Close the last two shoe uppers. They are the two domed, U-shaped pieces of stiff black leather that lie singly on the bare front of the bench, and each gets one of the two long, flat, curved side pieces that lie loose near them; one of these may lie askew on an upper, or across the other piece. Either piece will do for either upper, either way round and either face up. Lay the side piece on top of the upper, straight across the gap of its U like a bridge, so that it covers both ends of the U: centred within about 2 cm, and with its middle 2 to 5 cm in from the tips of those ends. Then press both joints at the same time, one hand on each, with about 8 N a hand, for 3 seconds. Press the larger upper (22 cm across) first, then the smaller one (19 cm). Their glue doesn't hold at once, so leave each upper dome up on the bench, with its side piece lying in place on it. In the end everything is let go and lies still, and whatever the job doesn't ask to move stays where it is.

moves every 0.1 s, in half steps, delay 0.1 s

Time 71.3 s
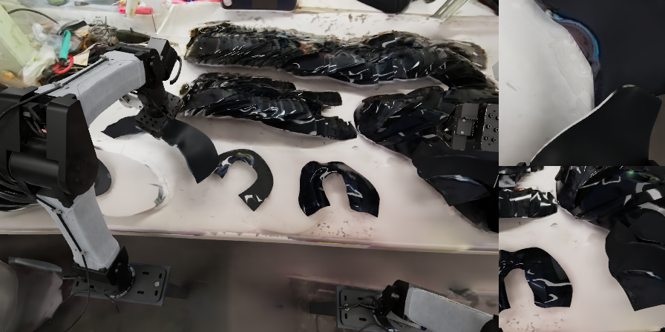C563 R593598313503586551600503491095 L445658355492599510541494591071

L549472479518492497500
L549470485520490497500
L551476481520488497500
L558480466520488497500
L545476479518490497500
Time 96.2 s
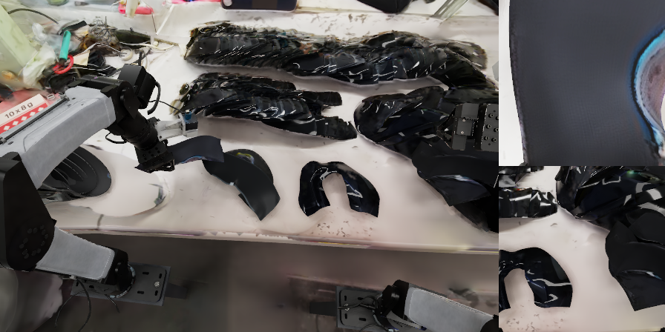C563 R593598313503586551600503491095 L451653328521598506540498408068

L571506476512494507500
L555506483510494505500
L551506487512492505500
L555506487512490505500
L571506480514494505500
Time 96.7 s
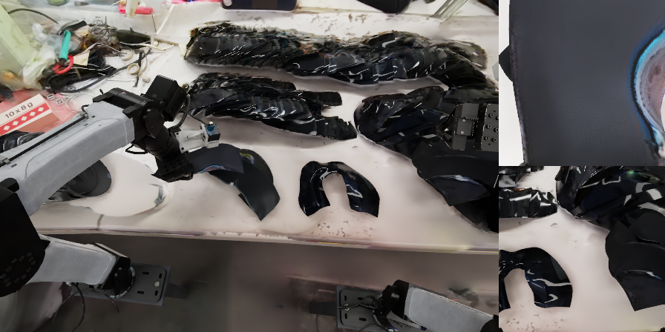C563 R593598313503586551600503491095 L464653322517598510537503407068

L557504486512494503500
L554506493514490503500
L558506494516490503500
L575506489516492503500
L562506496514492501500
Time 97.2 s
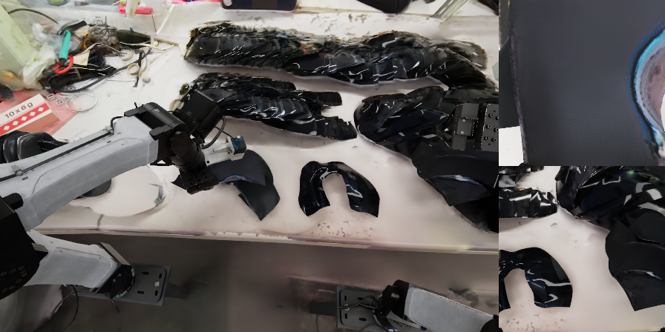C563 R593598313503586551600503491095 L478652315515598515532509406068

L564506504514490501500
L573502507516490501500
L588500504520494501500
L574502505516494499500
L571502510516492499500
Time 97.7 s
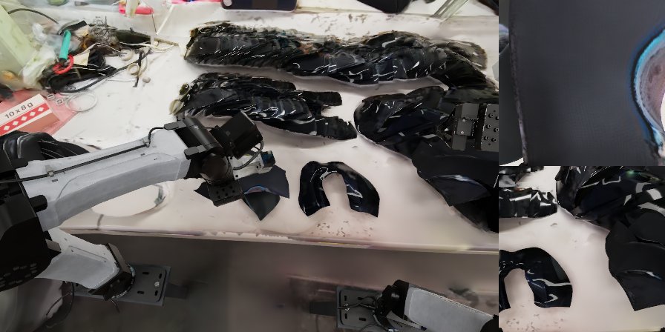C563 R593598313503586551600503491095 L492653310513597519529514405068

L575504509518492499500
L589504508520494499500
L574504503516496499500
L575504507516494497500
L577504511518494499500
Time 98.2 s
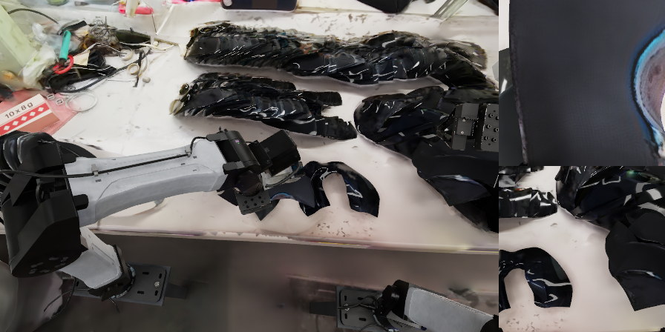C563 R593598313503586551600503491095 L505654308512596524527520406068

L591506508518494499500
L572508505516496499500
L568510506514494501500
L571510508516494501500
L589510508518496501500
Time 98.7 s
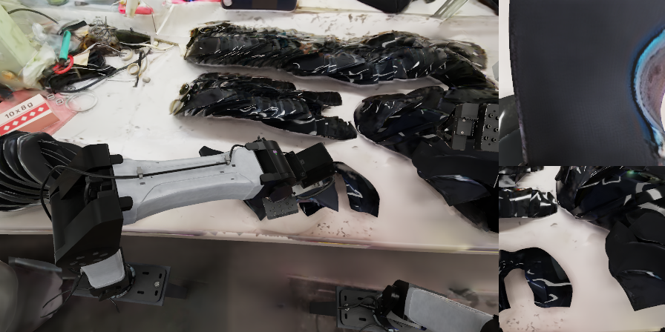C563 R593598313503586551600503491095 L520654307513595530525526407068

L568514504516496501500
L564516504514496503500
L567514510516496503500
L585514513518496501500
L566516506514498501500
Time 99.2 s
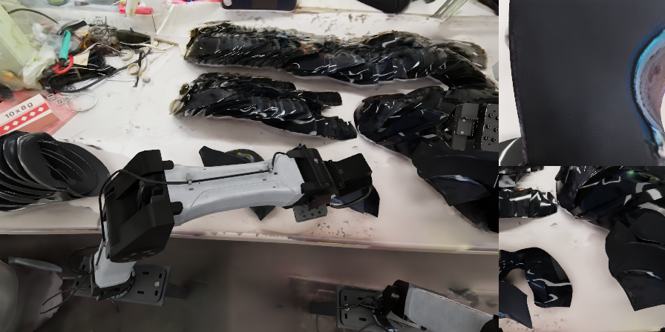C563 R593598313503586551600503491095 L537655307513592536523532408068

L554524505512498505500
L545528507512496505500
L549530513512496505500
L541532507512496505500
L532528506510496505500
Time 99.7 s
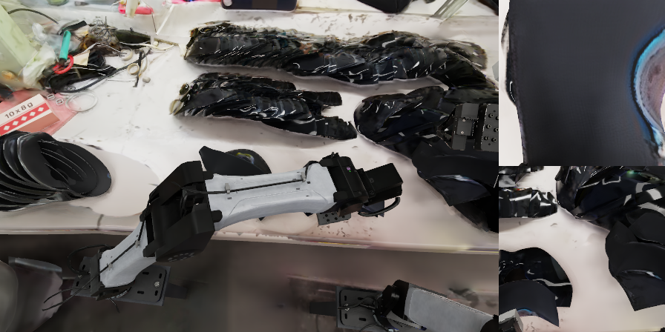C563 R593598313503586551600503491095 L547657306513591538520536409068

L526524506510496503500
L523520509510496503500
L517526509508494503500
L510532507508494503500
L506536506506496506500
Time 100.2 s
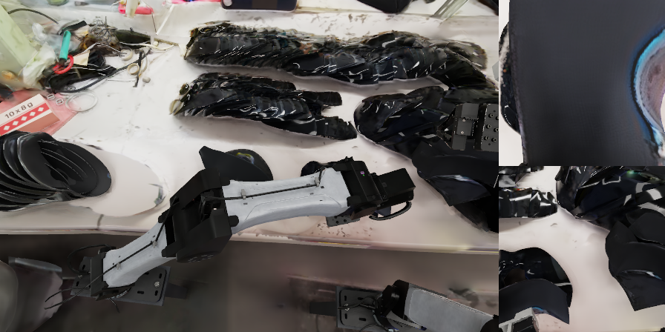C563 R593598313503586551600503491095 L551659306511591540519537409068

L506538506506496506500
L506532506506496504500
L508526505506496502500
L508518507508496499500
L508518507508496499500
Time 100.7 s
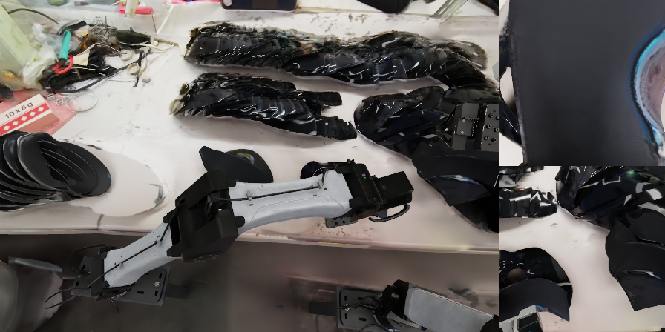C563 R593598313503586551600503491095 L550662306509592539518537409068

L508518507508496499500
L508518507508496499500
L508516505506496500500
L508510503
L506502504
L504496504
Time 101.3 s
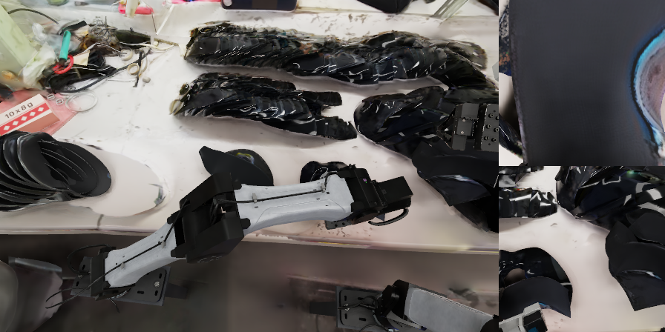C563 R593598313503586551600503491095 L551665307507591542519540410068

L504494502
L502494500
L500496500
hold
hold
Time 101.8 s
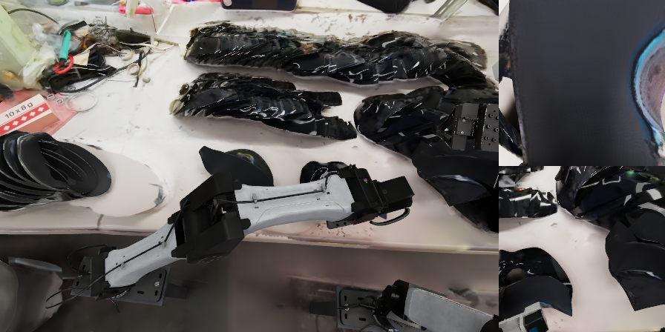C563 R593598313503586551600503491095 L552664307508590543520540411068

hold
L502504498500500498500
L506510496500500494500
L504514496
L500516496498500498500
L500506494
L498506494
L498506494496500500514
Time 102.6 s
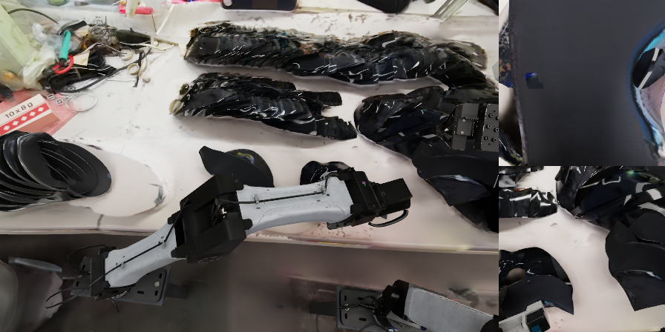C563 R593598313503586551600503491095 L552666307509589544521541411068

L498506494496500500511
L498506494496502500506
L498506494
L498506494
L496504494
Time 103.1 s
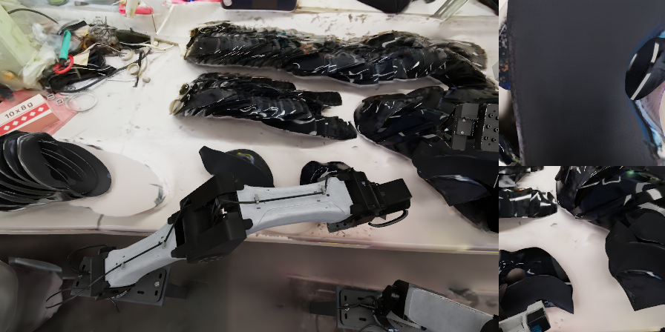C563 R593598313503586551600503491095 L552667307510590543521540411079

R498510500498500500460 L498490492500500498500
R494520498496500502460 L497478490
R488548495488498505460 L497448486501498490500
R482570493484496507460 L495420480503496482500
R484552495488498505460 L495422484503496482500
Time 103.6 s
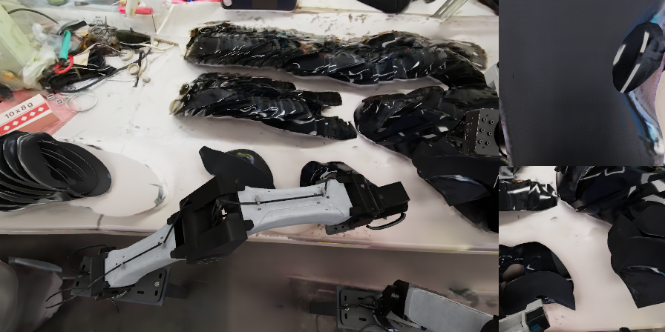C563 R592605312500590545600504491027 L551666305509590542521539411079

R482552497490498505473 L500434494495486478500
R480554499490498507490 L498462502485476479500
R482558497490498507500 L492486504483474485500
R480564495486498507500 L486490505479470485495
R478568497486498507500 L479488509475466486495
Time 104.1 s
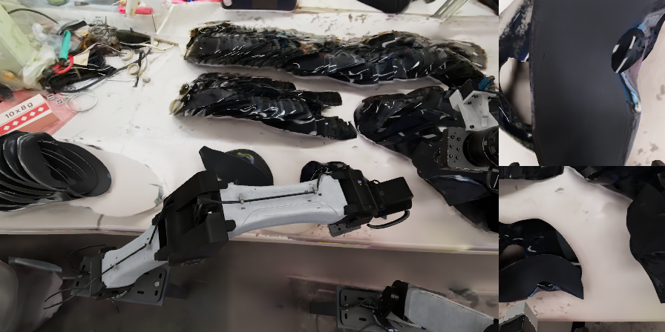C563 R589617311496594535599507493000 L551660303515591538534531411076

R478560499488498507500 L480486507477470487492
R478568497487500509500 L478482505477468485492
R478574499485500509500 L480478501475466486492
R478570499485500509500 L482476499477472485492
R476574500483500511500 L484476501477468485492
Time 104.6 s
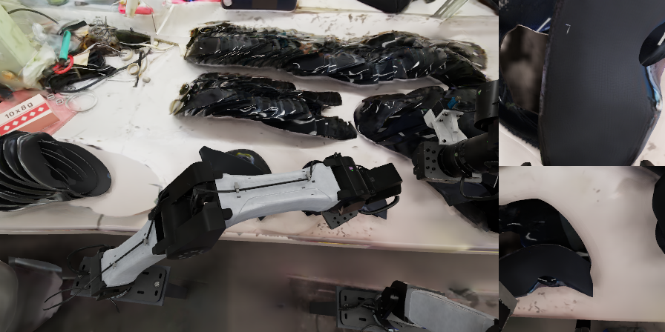C563 R585631309492597524599510493000 L548661304515595527552515416062

R476576500483500511500 L480476501475466488492
R476568498485500511500 L482478501479470489492
R474572496483498511500 L480478499477468489492
R476568496485500511500 L480476499477470489492
R476568494485500511500 L482476499477470489492
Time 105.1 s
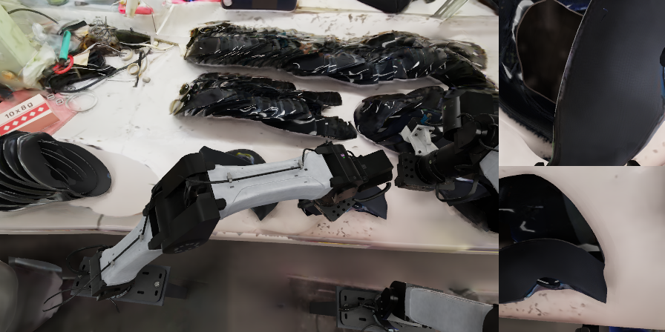C563 R582644309487598514599514493000 L546661304516597516567501426047

R480548495489500509500 L486476501484478493492
R482540497490500507500 L486478499486480495492
R484534497490500507500 L488478497488484495492
R483540491488500507500 L488476499490484495492
R483538487486500507500 L488476503490486495492
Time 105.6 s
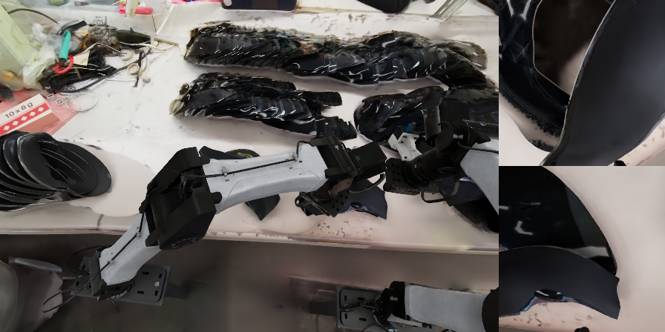C563 R580652309484598509598516492000 L545660304517598509575493434032

R483532487488500507500 L488476503492486497492
R483528489490500507500 L488478503492488497492
R485526489490500507500 L488478503494490496492
R485528487488500507500 L488476503494490496492
R485526487488500507500 L486476503494490496492
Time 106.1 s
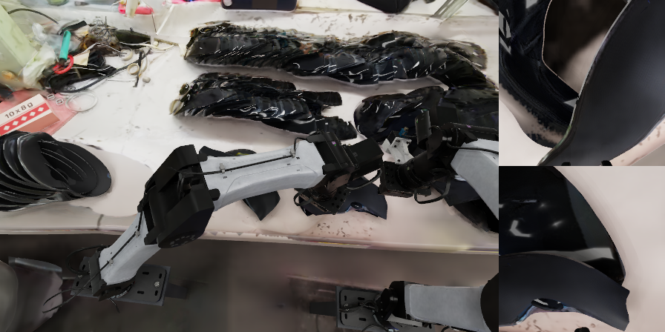C563 R579656309483598506598518492000 L544660304518598506579489440017

R487522485490500505500 L488476505496492496493
R487516485492500504500 L490478503498494498494
R489510485492500504500 L492478504500496498495
R489508487492500504500 L492480502500498498495
R491508487492500504500 L492480502
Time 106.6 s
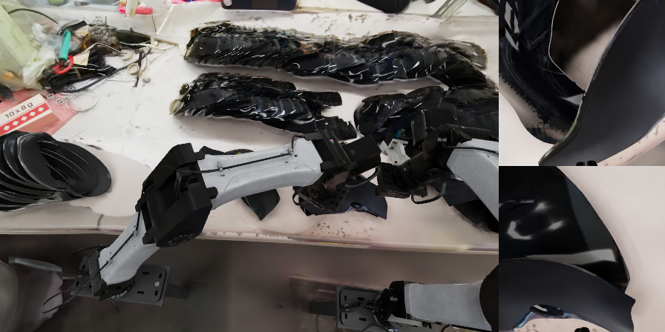C563 R578657309482598505598518492000 L543659304519598505580488442000

R491508487492500504500 L492482502
R491508487492500504500 L494488504
R493506488494500502500 L496496502
R496504492 L498504500
R498502494 L500504498
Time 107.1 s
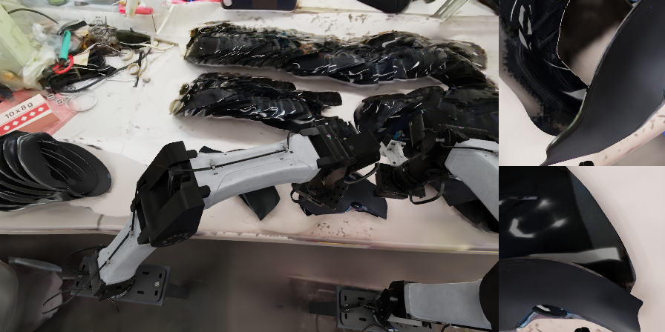C563 R577658308481598504598520492000 L542656305520598506581487442000

R500500496
hold
hold
hold
hold
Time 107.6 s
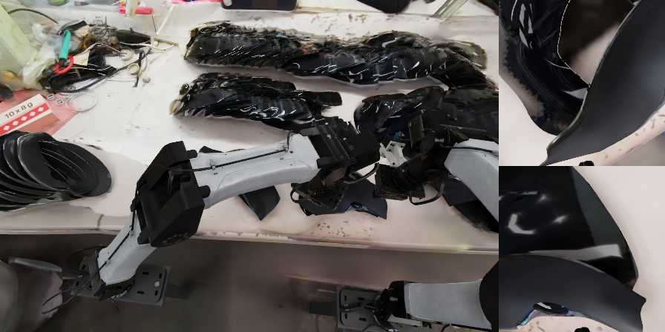C563 R577658308480598503598520491000 L542656305520598506581487442000

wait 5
R498512500 L504512502
R494528500 L510524503
R492530502 L510528503
R493530508 L514536505
R493526514 L514546505
R495524516506502500500 L512548505
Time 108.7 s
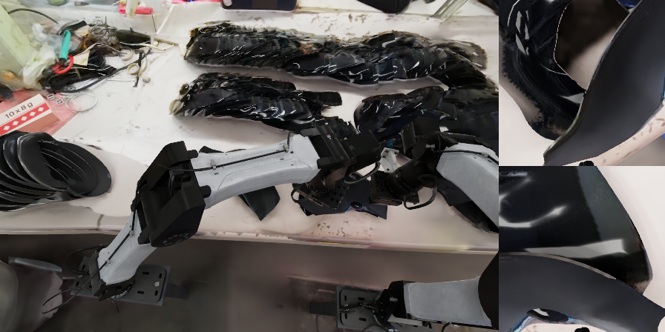C563 R575664306480598500598520491000 L544658305521598506581486442000

R495524514506502500500 L510548503
R497522514 L508542503
R497518510 L504542502
R496520504 L502546502
R496518502 L500546500
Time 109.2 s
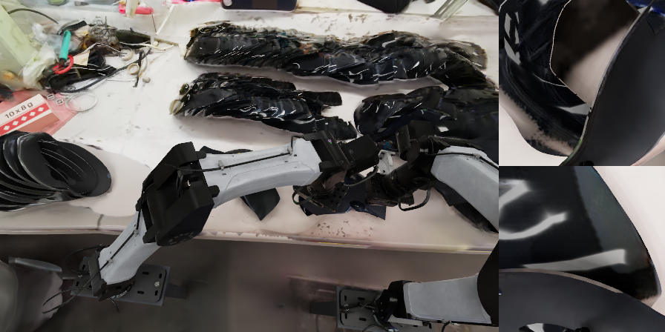C563 R575666306480598501598520490000 L544661305521598506581487442000

R496516502 L498546500
R498514500 L498544498
R498514500 L498544498
R498512500 L498544498498498506500
R498512500 L496544500498498506500
